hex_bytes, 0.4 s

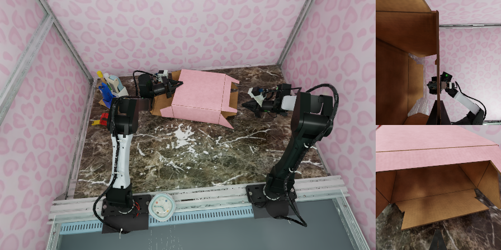R 261 800 600, -83 40 38, 41 -3 91, 0. L -55 745 702, 95 -1 32, -1 -100 0, 2. Camera 869, -2 85 52, 100 3 0

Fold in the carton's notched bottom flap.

A5A87377E769836795FFF7F67AC8048148007B3FFF
